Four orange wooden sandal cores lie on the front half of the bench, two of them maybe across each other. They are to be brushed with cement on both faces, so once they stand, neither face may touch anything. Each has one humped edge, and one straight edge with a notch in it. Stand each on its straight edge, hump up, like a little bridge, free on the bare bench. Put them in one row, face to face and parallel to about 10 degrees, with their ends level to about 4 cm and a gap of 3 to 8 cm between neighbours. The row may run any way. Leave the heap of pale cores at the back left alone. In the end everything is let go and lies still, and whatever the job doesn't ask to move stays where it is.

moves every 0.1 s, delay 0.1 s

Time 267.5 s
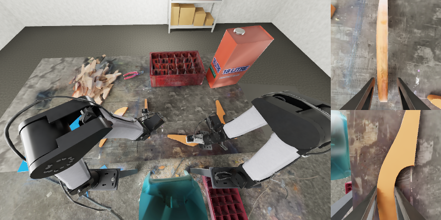C562 R550668281460591498498501600034 L477661303493590542599500515047

R495451507497506502490 L503441500
R495457501489511503490 L506440501500499494500
R494464495484514504490 L505448498499498492500
R490473494480516505490 L505463495497497487516
R486475497481517507490 L508471496497495483516
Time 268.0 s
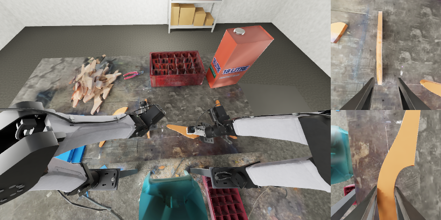C562 R547653288457590503509501600034 L480642304501589545598491516055

R483475502482518508490 L517474499497494478509
R481475504483518508490 L523475500498494476500
R479475505483518509490 L528475502499494473500
R479476506483518509490 L531473504500494471500
R480477505482519509490 L532472505501494470500
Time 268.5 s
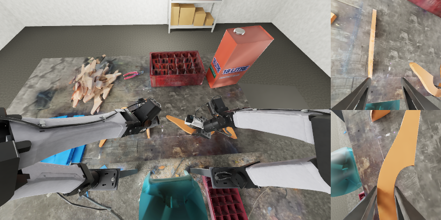C562 R542646293452588501527514595034 L486636305517589543593471523063

R480478505482519509490 L532471505501494470500
R480478505482518509490 L533470506502494470500
R479477507483518509490 L534468507502494469500
R479477508483518509490 L534466508503494468500
R479477508483518509490 L534465508503494468500
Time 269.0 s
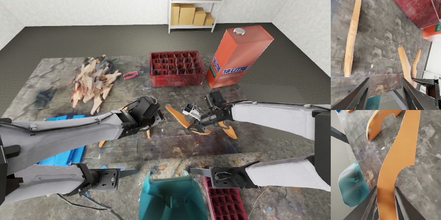C562 R535639298445584500545530584034 L496630307538581545578446531063

R479477508483518509490 L532464507503494468500
R479477509483518509490 L530464507504494467500
R481478508483518509490 L530471508504496470500
R483479507484517509490 L531477511504497474500
R487484503487513507490 L526480510504499480500
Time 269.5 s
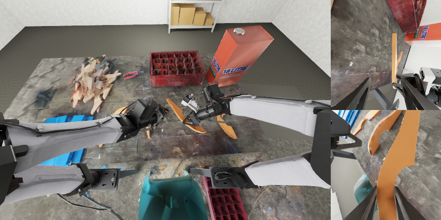C562 R529633303439579501559545567034 L504625310555566551555425537063

R489487501489509506490 L522490508502500487500
R491488500492507506490 L520492507502501490500
R491488501493505506490 L519494508503502492500
R492488501495504505490 L520491508503503493500
R492488501496503505490 L521485508504503493500
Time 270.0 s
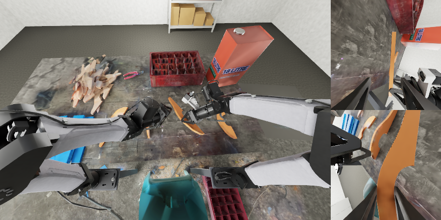C562 R527632304437578501565553555034 L508628312559562552548422539063

R493489501497502505490 L521483508505503492500
R493489501498501505490 L520486507504503493500
R493489501498500504490 L519489507503503494500
R494490501499500504490 L518488506503503494500
R495491501499499503490 L517486504504503494500
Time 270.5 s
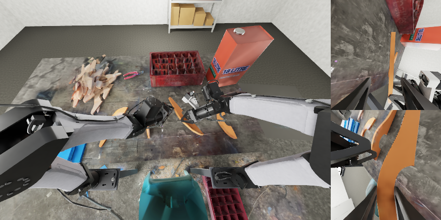C562 R526631304436577500566555552034 L510629315559561552547421539063

R497494499 L515485503504503494500
R498496499 L514484502504503494500
L513484502503503494500
L513484502503503494500
L513484502503503494500
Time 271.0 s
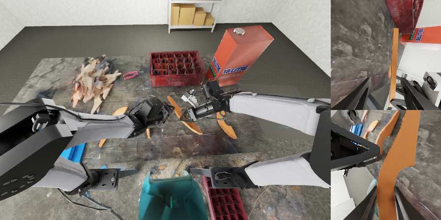C562 R525629305434575499564557552034 L511629315560560552547420538063

L512486501503502495500
L508490500502502496500
L504494500
L501497501
hold
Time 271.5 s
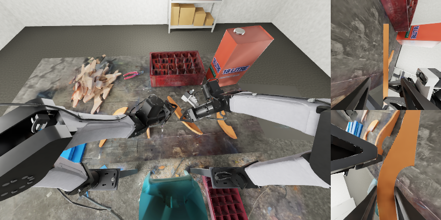C562 R525629304434575499564557551034 L514626315564556552544417535063

hold
hold
L508507508
L516515514
L519519516500499500492
L515521513499499501492
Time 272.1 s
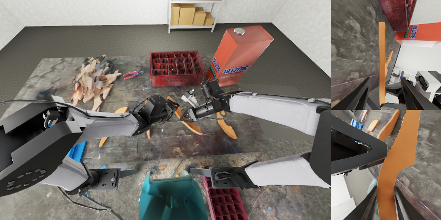C562 R525629304434575499564557551034 L518627318565555552543417534062

L508512507500499501460
L504505504501499501460
L500503501501499501462
L500503500500500501481
L501501500501500500489
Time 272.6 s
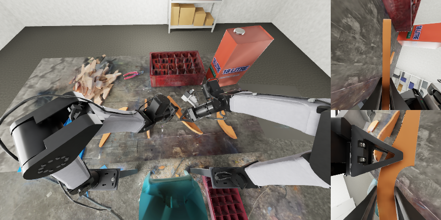C562 R525628305434575499564557552034 L520631321564557552544418536012

L501501500501500500489
L501501500501500500489
R501501499500500500537
R501501499500500500537
R504498499500500500530
R506496499
R514486499 L498502500
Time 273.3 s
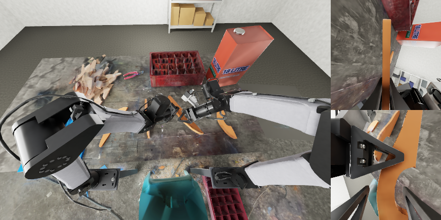C562 R525628305434575499564557552070 L521631321565555552543417535012

R521476499 L498503500
R531473502501501498500 L495505501498501505490
R536476503501502496500 L492507503497503508490
R540492500498503491512 L487511506495506514490
R545505498496504487512 L482515507493508519490
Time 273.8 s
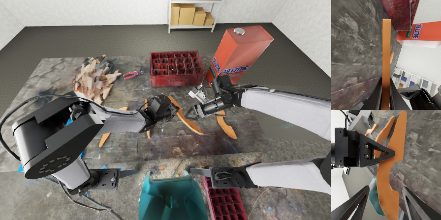C562 R534622307435576502567555550073 L521631321564557552546418534012

R535508498497503487506 L482516504493507517490
R537514500498503486500 L478522500491508518490
R539520503498503486500 L475528497490509519490
R545525505498504485500 L473528499489509520490
R547530505497504485500 L472526501490509519490
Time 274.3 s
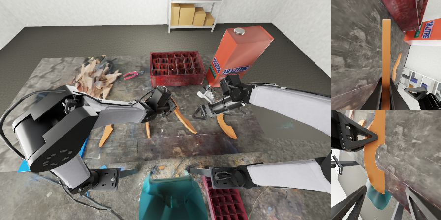C562 R548625308446584504577547544081 L516634327555570544562430534012

R547533503496504484500 L472524500490510519490
R546533502496504484500 L472524498489510519490
R547533502496504484500 L471524498489510520490
R547534503497503484500 L470524497488510520490
R547534504497503484500 L469524495488510519490
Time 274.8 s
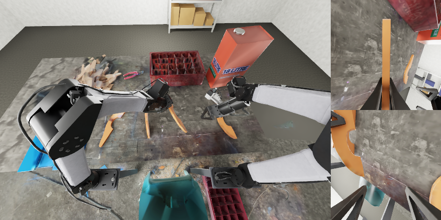C562 R561634310457590504585539536081 L510639331546581537576443531012

R548534506498503484500 L467525494488509520490
R549533507499504484500 L466525494487509520490
R548531508499504484500 L467523494488509520490
R549531508499504483500 L465522495488509520490
R549531509499503483500 L463521494488508521490
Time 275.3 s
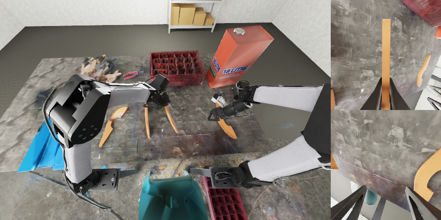C562 R577645312472596502592526529081 L504645335533591526588461526012

R550530510499503483500 L462521495488508522490
R550528512499504482500 L462526494487508524490
R547525511499505481500 L462529491487508525490
R540520509499504483500 L464528488487507522490
R533520506499504486500 L466524485488506520490
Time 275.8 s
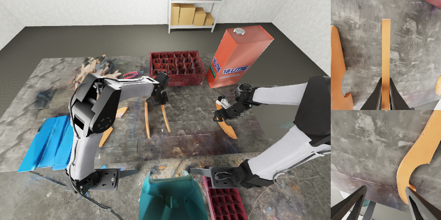C562 R590654315485599501596514524081 L499652340519596519595478520012

R528520505500504488500 L469519485489505517490
R525521503499503489500 L472515487490503515490
R522519502499503490500 L474514488491502513490
R520517501499503491500 L475512487491502512490
R518513501499503492500 L476509487491501510490
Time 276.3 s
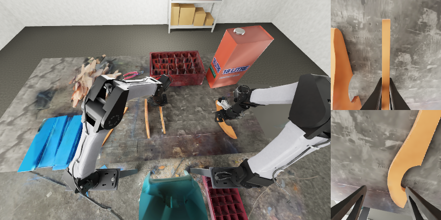C562 R595659316494600501597506522081 L495658340508599515598489515011

R516512500499503493500 L477509487492500509490
R515514499499503494500 L478509487492500508490
R514515498499503495500 L479511486493500508490
R513516498499503495500 L480512486493500508490
R512514497498503495500 L481511487493500507490
